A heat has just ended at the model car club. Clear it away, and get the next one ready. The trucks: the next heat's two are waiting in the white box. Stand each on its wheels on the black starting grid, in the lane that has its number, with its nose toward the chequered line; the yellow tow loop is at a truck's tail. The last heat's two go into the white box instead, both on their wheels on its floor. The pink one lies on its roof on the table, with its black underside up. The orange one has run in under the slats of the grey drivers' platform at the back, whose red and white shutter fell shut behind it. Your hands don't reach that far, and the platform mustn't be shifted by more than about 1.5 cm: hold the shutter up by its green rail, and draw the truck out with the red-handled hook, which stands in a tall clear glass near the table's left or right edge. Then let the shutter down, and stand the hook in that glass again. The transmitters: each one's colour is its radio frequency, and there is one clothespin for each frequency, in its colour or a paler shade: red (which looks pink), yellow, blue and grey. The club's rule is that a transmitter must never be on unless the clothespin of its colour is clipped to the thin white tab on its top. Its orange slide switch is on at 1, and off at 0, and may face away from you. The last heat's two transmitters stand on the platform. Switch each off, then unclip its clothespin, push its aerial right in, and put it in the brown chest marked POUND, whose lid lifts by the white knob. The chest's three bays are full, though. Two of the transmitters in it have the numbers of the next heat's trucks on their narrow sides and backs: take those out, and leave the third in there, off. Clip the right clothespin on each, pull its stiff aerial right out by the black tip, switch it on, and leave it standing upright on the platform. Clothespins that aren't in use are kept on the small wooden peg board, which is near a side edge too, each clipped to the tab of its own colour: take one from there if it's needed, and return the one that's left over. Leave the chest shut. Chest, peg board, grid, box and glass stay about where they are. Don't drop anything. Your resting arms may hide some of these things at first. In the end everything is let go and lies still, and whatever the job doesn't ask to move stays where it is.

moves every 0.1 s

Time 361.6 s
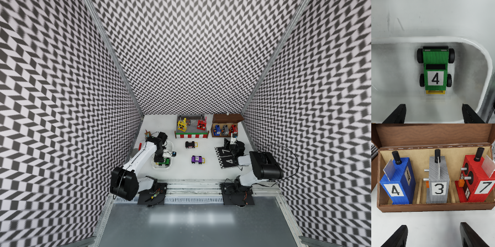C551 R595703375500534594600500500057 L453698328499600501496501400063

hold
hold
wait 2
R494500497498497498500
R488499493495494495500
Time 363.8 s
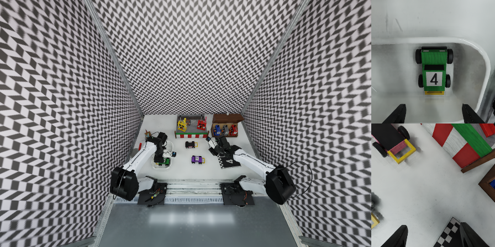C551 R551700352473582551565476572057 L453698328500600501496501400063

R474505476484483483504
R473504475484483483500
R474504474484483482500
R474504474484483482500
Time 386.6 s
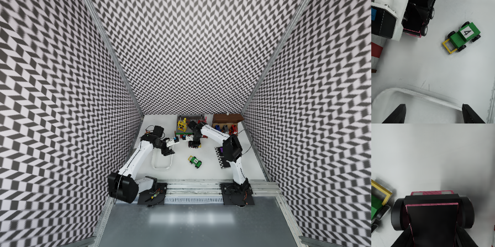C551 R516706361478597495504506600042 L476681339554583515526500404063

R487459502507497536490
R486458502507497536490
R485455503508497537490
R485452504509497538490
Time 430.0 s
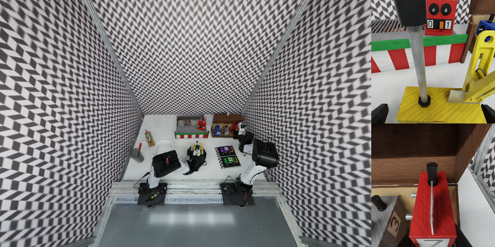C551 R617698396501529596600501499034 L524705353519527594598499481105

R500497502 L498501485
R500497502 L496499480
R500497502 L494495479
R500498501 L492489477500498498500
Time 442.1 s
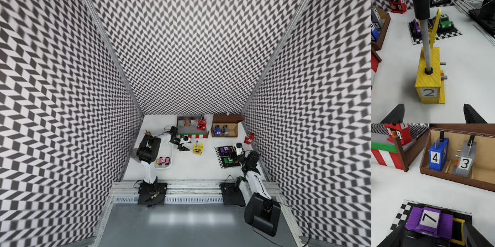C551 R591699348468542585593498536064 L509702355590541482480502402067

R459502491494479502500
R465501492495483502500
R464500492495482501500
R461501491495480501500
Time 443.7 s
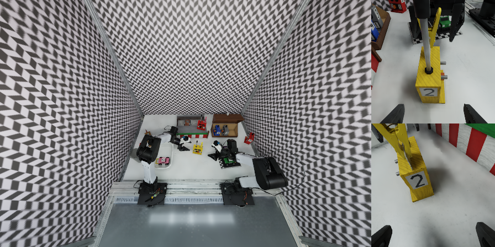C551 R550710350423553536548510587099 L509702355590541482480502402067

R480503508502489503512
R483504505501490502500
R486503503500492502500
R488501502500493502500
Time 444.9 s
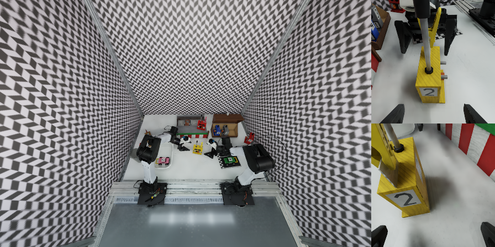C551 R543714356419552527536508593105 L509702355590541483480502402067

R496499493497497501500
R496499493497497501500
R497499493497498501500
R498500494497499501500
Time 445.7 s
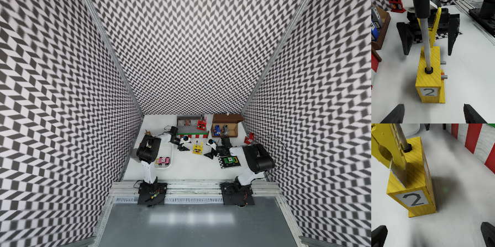C551 R542714354417551523533511594105 L509702355590541483480502402067

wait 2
L503500500
L506501500
L512503500
L516504501
L521505500
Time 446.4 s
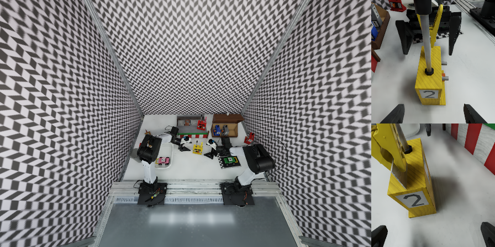C551 R542714354417551523533511594105 L511704355589541482480501402067

L523504501500500500500
L523504503
L524503504
L518500505
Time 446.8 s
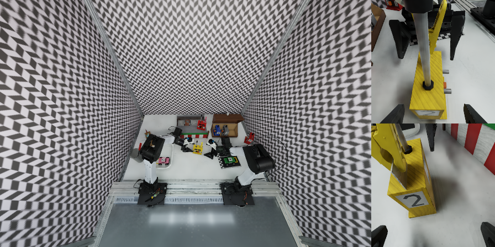C551 R542714354417551523534511594105 L517706354589542481479499402067

L512497505
L507496506
L505496505
L505496504
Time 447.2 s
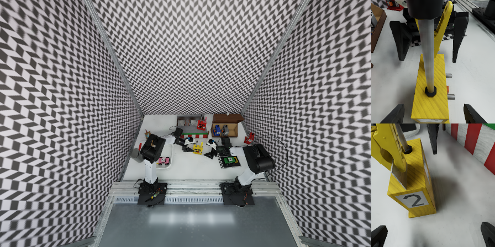C551 R542714354417551523534511594105 L518706354589542482480500402067

L505496504
L504497503
L504497502
R496503502 L502498502501501499460
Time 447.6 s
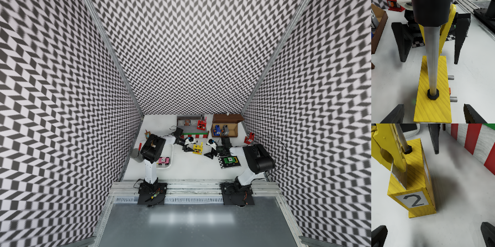C551 R542714354417551524534511594105 L519706355589541482480500402057

R491505504 L502498502500501499460
R487508505 L501498502500501499460
R485513507500501500500 L500498501500501499467
R486516509 L500498500500501499467
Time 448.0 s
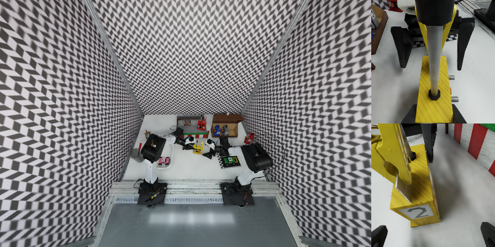C551 R538715354416550523532511594105 L519706355589541482480500402034

R486514511 L500498499500500499467
R489511513501503499500 L500498499
R491508515501503499500 L500498500
R495506519501503498500 L500498499
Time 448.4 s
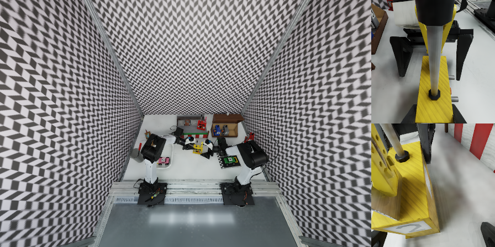C551 R535717356416549523533512594105 L519706355589541482480500402034

R497505520 L500498499
R497505517
R498508512
R496510508498501498500
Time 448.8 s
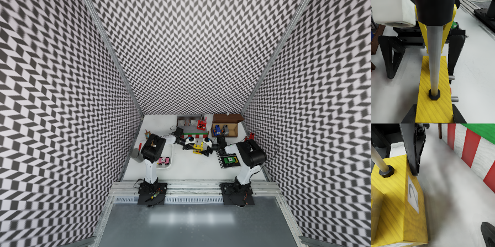C551 R534715360416548525533509594105 L519706355589541482480500402034

R493511506497501498500
R489510506498501498500
R486509507498501498500 L499498499
R487508508 L499498499
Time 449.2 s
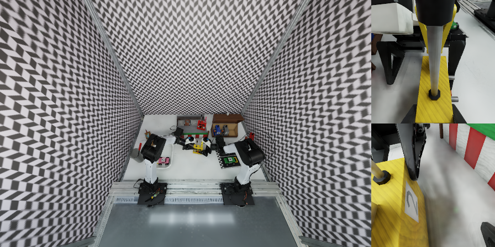C551 R531716361416549524533511594105 L519706355590541482480501402034

R490507508499502498500
R492507507500502498500
R491507508500502498500
R489507508
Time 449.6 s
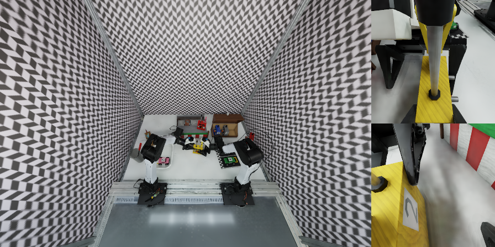C551 R530717361416549523533512594105 L519706355590541482481500402034

R487506509
R489504509 L501498499
R490503509 L502498499
R491503508 L503499498
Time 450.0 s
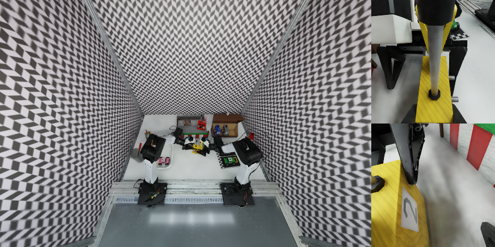C551 R529717361417550523534513593105 L518706356590541483481500402034

R491503509 L503499498
R491503509 L503498498
R491503508 L503498498
R492501508503501499500 L503499498
R492500507503500499500 L504499498
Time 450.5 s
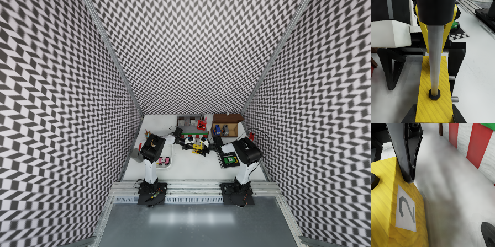C551 R529718362417551523534514593105 L518706356590541483482500402034

R492499507503500499500 L504499498
R492499507503500499500 L504499498
R492499507503500499500 L504499498
R492499507504500499500 L504499498
R492499507504500499500 L504499498
R492499507504500499500 L504499498
R492499507504500499500 L504499498
R492499507504500499500 L504499498
R499499504504500499500 L504499498
R505499500504500499500 L504499498
R517499494503500499500 L504499498
R529499487503500499500 L504499498
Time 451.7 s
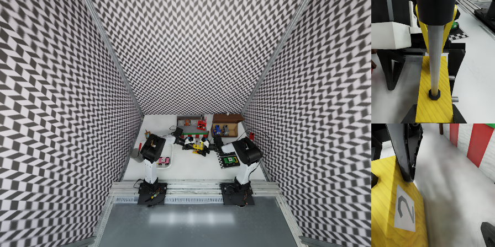C551 R530719361417551524534513593105 L519706355589541482480500402034

R538491482503500499500 L502499500500501500527
R541484479 L497499505500499500527
R528486484502498500500 L495499506500498500524
R522485475502494501472 L496501506
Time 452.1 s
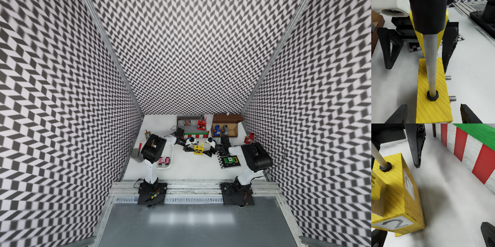C551 R541713359418549529537507593099 L521705353590540480478501402059

R520488466502491501472 L496502505
R521486461502490502484 L497502504
R525479457505488503467 L486488505501499505500
R525475449506485504467 L476474506502500508500
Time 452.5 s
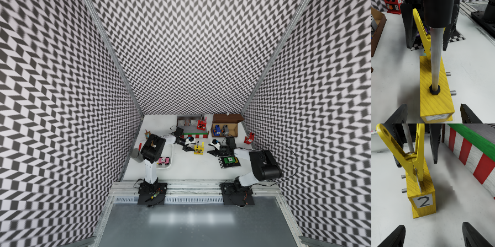C551 R548705352416546527531500595054 L519703355589541481479500402059

R518485455503487504482 L477464506504500515500
R507495464499490503500 L483463500505500522500
R499506473495493503500 L495473490503500528500
R498507480494495502500 L501483483501500532500
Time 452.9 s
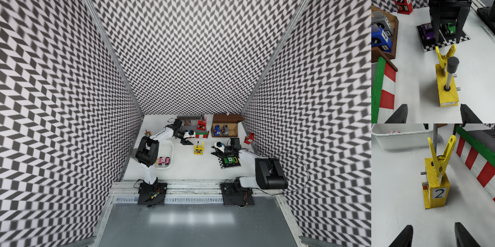C551 R552701346413544524524496597045 L516687359583554487480507402059

R499505484495497502500 L512492481500500533500
R499504487495497502500 L517497483500498531500
R500503490496498502500 L515503486499497527500
R500502493497499501500 L513513490497495524493
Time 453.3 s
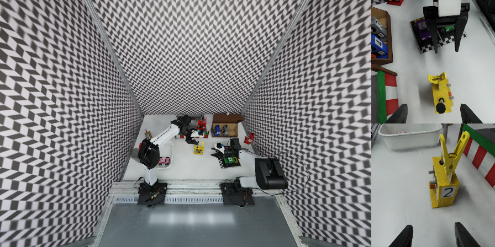C551 R551702342412543520521499598045 L525677354570571489476509403058

R500502496 L510521494495494521493
R500502499 L510522496496495519495
L510519496497496516500
L509516497498496513500
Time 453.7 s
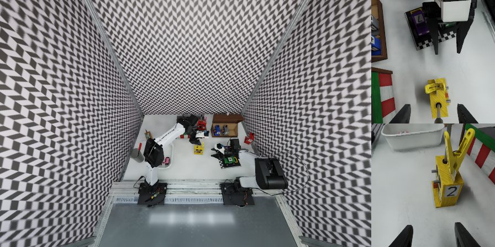C551 R551702341412543519521500598045 L530678353561579489477505403052

L506515498498496511500
L505516498498497510500
L506515499498498510500
L507515499499498509500
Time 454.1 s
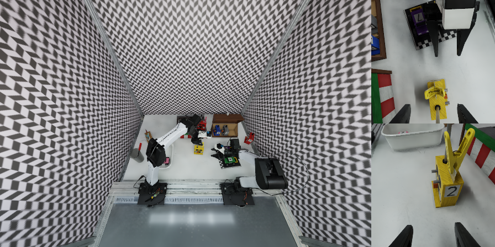C551 R551702341412543519521500598045 L532677352557581490478504403052

L507515498499498509500
L504516498499498508500
L502516500499498507500
L500517501498498507500
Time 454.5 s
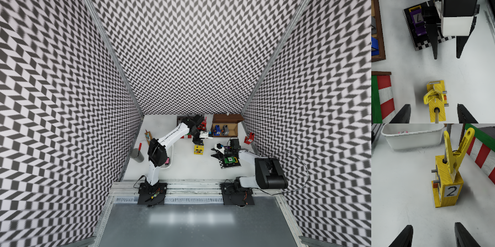C551 R551703341412543519521500598045 L534677351555583491478503402052

L500517502498498506500
L500516502499499506500
L500516501499499505500
L500513501499499505500
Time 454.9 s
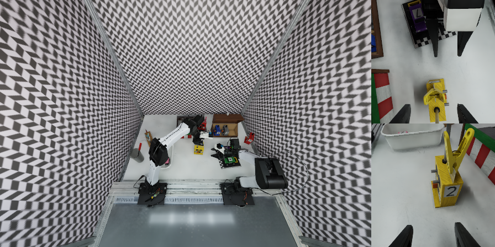C551 R551702342412543519521500598045 L533679352553584490479502402052

L500508500499499503500
L500504500
hold
hold
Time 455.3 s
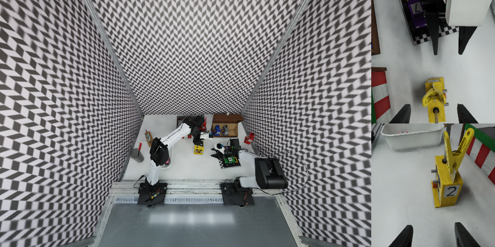C551 R551702342412543519521500598045 L533681352551586490480500402052

hold
L501501500
L502503500500499499500
L503507500500498499500
L504511500501496499500
L505514499501496500500
L505512501501495499500
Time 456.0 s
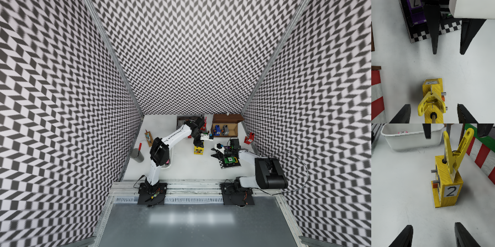C551 R551702342412543519521500598045 L534686351549586490483498401052

L506507503502495497500
L506507504502494497500
L505507503503494497500
L506504503503495497500
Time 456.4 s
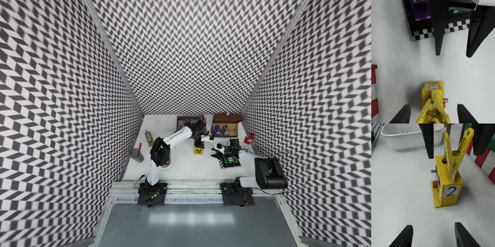C551 R551702342412543519521500598045 L535691351549587492488497401052

L505499502503496497500
L504493503504498496500
L503493501503499497500
L501493500503500497500
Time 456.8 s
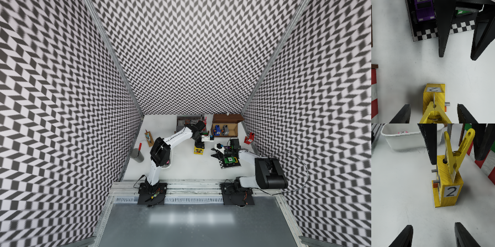C551 R551702342412543519521500598045 L536692352550586494491498400052

L501494500503500497500
L501494500503500497500
L501494499502500498495
L502494500501500498495
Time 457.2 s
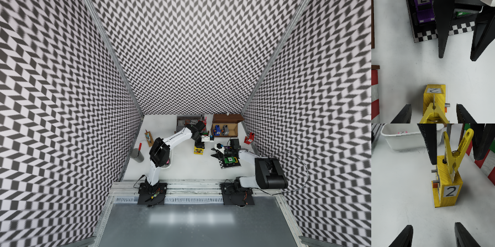C551 R551702342412543519521500598045 L536691352551586495490500400049

L500495500501500499490
L499496501501500499490
L499497501500500500490
L499500500500500500490
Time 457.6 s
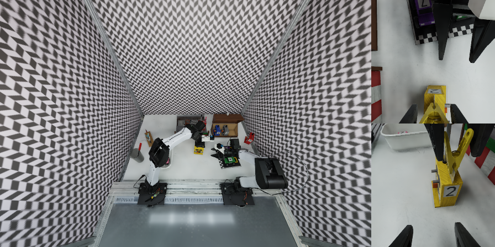C551 R551702342412543519521500598045 L537690352552585496490501400034

L499501500499500501490
L499501500499500501490
L499501500499500501490
L499501500499500501490
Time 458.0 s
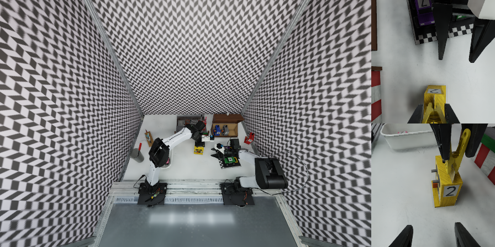C551 R551702342412543519521500598045 L537690352552585496490501400022

L499501501500500500490
L499501501500500500490
L500501501500500500491
L500501501500500500495
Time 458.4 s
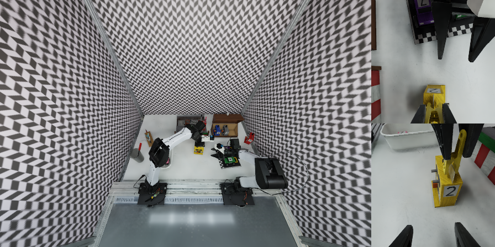C551 R551702342412543519521500598045 L537690352552585496490501400018

L500500501500500500495
L500500500500500500495
L501500500500500500505
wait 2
L500492500
L500483500
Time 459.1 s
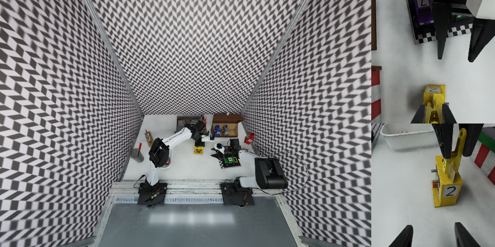C551 R551702342412543519521500598045 L537689352552585496490501400018

L500466500
L498455499
L496445497
L494445494497500504500
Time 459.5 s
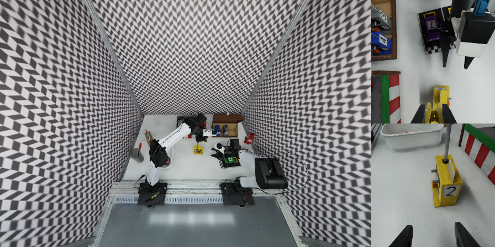C551 R551702342412543519521500598045 L538669354557582501491507401018

L492472492494500506500
L490500490492500508500
L488521488490500510500
L493523492492500508500
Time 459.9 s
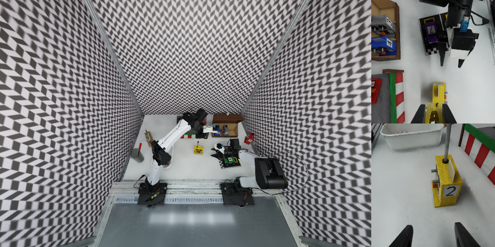C551 R551702342412543519521500598045 L537662352555584499490505401018

L497517496495500505500
L499512498497500503500
L500511499497500502500
L500510500
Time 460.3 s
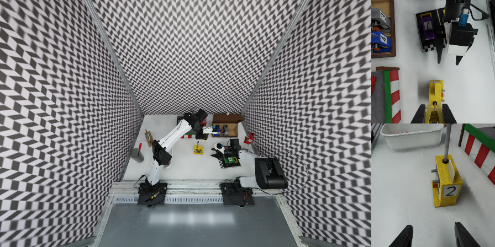C551 R551702342412543519521500598045 L536664352552585497490502401018

L501507500
L501502500
hold
L501498500
L501498499
L501498500
L501498500
L501497500
L501497500
L501497500
L501498500
